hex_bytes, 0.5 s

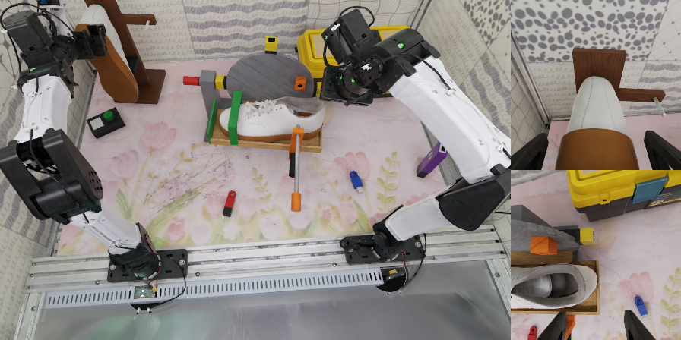R 178 543 495, -2 85 53, 99 10 -12, 54. L -433 500 670, 2 24 97, 100 -3 -2, 90. Camera 833, -2 88 48, 100 2 0

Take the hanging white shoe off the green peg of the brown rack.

70767189679780D70C6BE800800800800800800003
